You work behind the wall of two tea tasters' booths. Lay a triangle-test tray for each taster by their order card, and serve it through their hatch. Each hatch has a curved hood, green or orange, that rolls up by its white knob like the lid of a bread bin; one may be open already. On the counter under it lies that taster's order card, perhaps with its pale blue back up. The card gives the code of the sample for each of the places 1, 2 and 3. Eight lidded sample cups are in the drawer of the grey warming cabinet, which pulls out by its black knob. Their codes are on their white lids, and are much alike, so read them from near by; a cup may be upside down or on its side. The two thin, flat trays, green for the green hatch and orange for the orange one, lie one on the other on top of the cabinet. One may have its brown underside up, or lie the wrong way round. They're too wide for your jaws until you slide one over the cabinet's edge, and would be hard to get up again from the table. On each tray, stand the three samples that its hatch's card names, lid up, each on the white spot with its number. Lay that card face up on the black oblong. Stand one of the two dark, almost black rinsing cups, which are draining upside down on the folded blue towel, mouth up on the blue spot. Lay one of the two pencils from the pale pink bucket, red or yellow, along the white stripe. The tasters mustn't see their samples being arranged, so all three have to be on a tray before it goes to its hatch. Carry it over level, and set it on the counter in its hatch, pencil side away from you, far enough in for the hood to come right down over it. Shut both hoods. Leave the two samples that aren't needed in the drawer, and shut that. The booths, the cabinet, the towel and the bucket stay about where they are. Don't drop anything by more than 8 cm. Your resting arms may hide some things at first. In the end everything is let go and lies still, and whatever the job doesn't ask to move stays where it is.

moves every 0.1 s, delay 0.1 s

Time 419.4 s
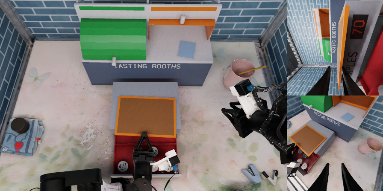C563 R560654315460567562582497557030 L502682302508500600501600500026

L500506507
L501506505
L501505504
L500506504
L500505504
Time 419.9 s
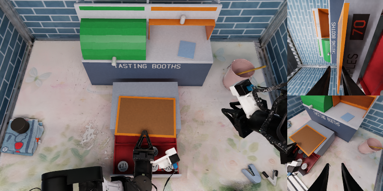C563 R560654315460567562582497557030 L502682303508500600501600500026

L500505503
L500504503
L500503501
hold
hold
